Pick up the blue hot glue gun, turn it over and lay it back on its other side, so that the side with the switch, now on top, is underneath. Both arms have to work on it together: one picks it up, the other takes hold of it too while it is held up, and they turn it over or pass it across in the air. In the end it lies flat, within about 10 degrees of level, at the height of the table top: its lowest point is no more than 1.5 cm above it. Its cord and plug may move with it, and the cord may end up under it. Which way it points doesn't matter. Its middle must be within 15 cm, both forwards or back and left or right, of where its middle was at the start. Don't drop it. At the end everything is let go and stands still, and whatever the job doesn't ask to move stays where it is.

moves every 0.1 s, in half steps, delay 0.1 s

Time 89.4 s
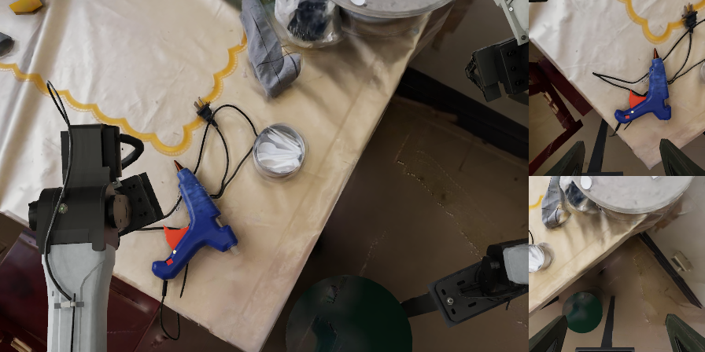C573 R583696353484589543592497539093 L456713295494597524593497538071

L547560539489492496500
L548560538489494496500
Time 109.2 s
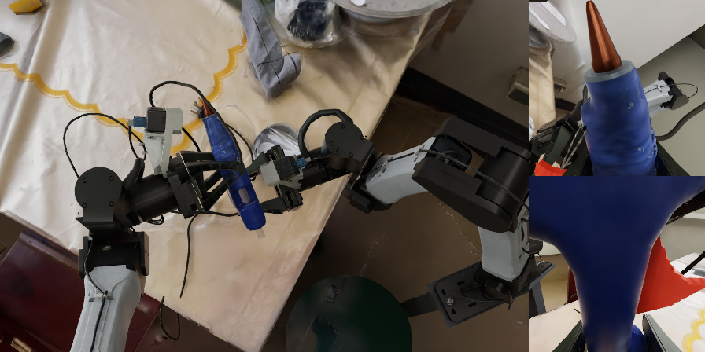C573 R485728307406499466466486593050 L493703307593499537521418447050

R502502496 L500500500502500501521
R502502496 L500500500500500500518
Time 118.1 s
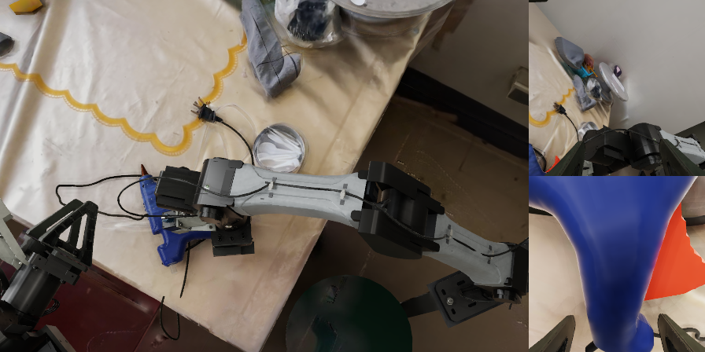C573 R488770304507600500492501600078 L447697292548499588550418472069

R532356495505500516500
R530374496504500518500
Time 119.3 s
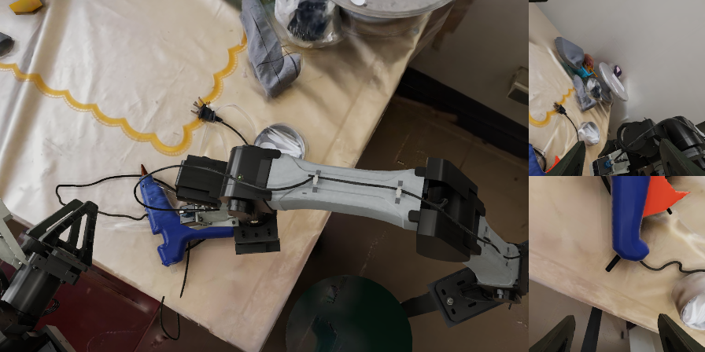C573 R497752302505600501492500600078 L447697292548499588550418472069

R509472500
R509472500
R509472500
R509472500
R509472500
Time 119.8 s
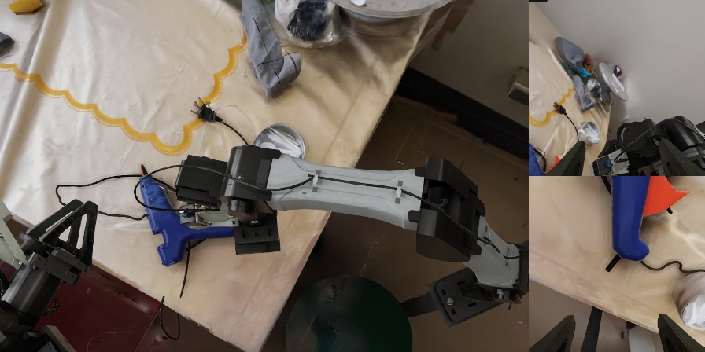C573 R497751302505600501492500600078 L447697292548499588550418472069

R506474501
R507480499
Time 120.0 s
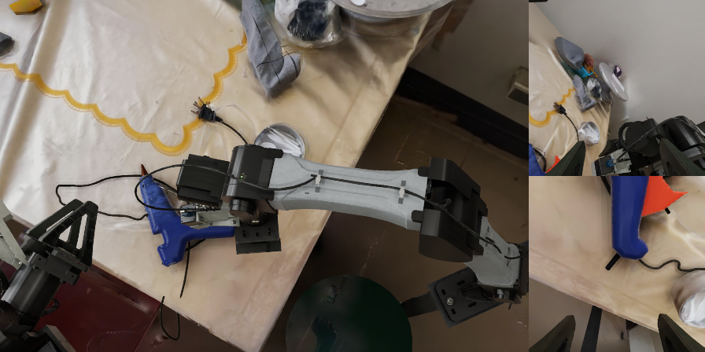C573 R497751302504600501492499600078 L447697292548499588550418472069

R507482499
R507482499
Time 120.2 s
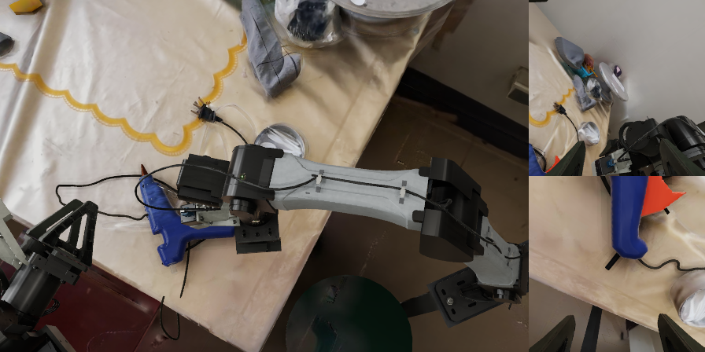C573 R497750302504600501492499600078 L447697292548499588550418472069

R507480499
R507480499
R507480499
R506480501
R506480501
R506480501
R506480501
R504480500
R504484500
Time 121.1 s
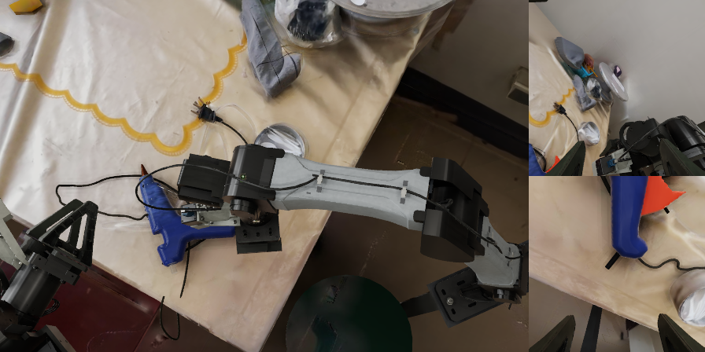C573 R497750302503600501492499600078 L447697292548499588550418472069

R503490499
R503496499
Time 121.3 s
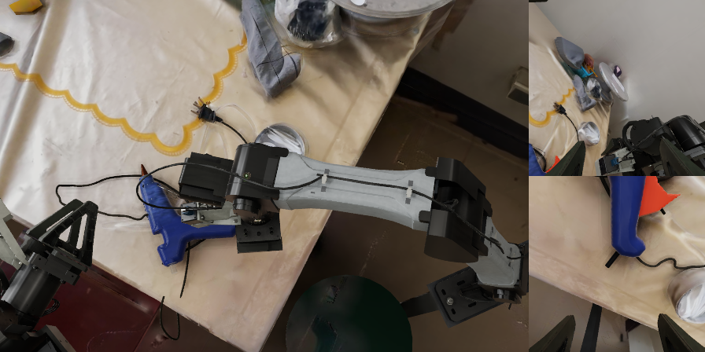C573 R497748302502600502492498600078 L447697292548499588550418472069

hold
hold
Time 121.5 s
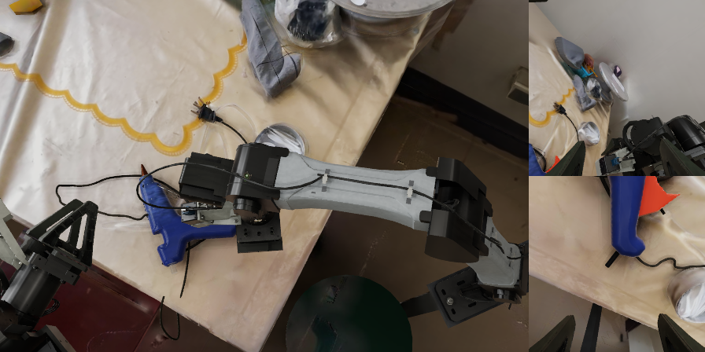C573 R497748302502600502492498600078 L447697292548499588550418472069

hold
hold
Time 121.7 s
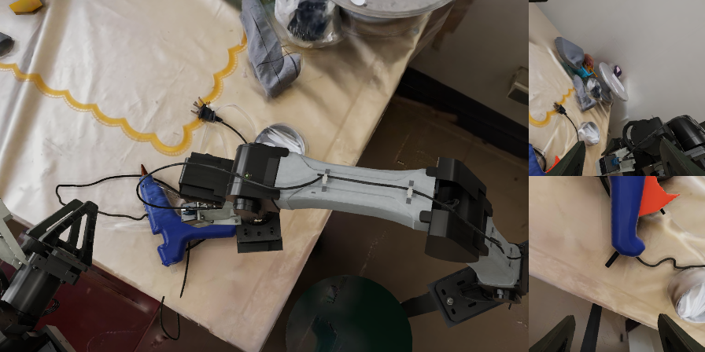C573 R497748302502600502492498600078 L447697292548499588550418472069

hold
hold
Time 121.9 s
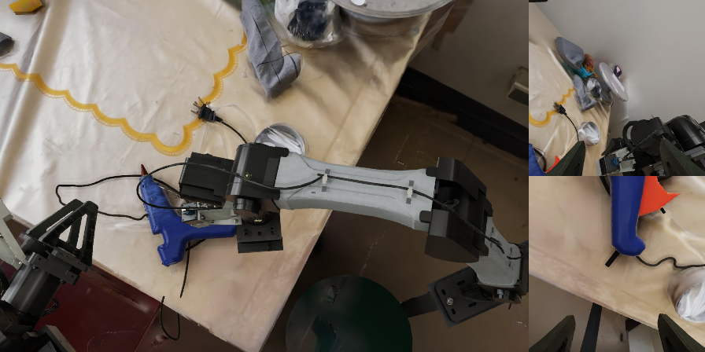C573 R498748302502600502492498600078 L447697292548499588550418472069

hold
hold
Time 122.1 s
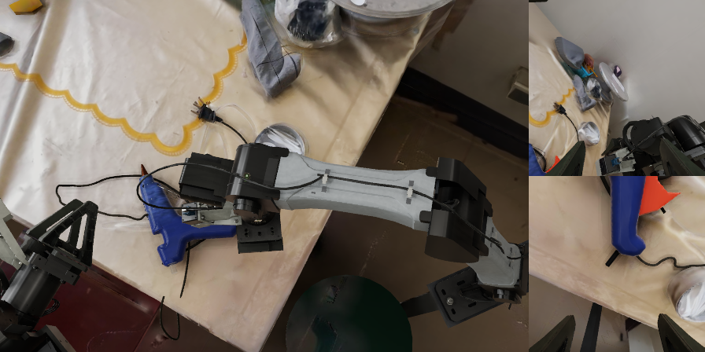C573 R498748302502600502492498600078 L447697292548499588550418472069

hold
hold
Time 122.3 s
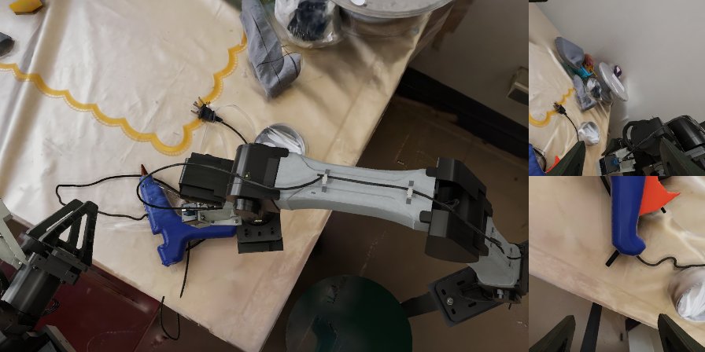C573 R498748302502600502492498600078 L447697292548499588550418472069

hold
hold
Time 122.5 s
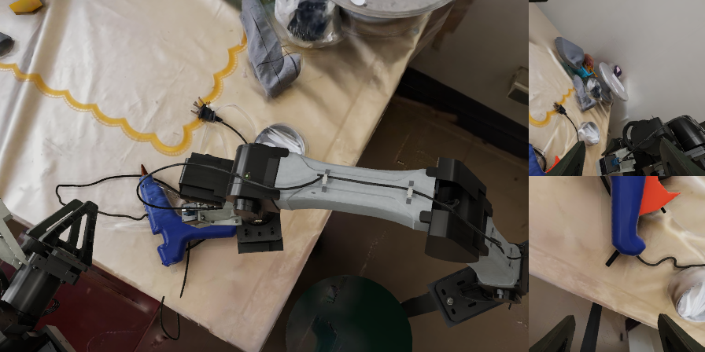C573 R498748302502600502492498600078 L447697292548499588550418472069

done
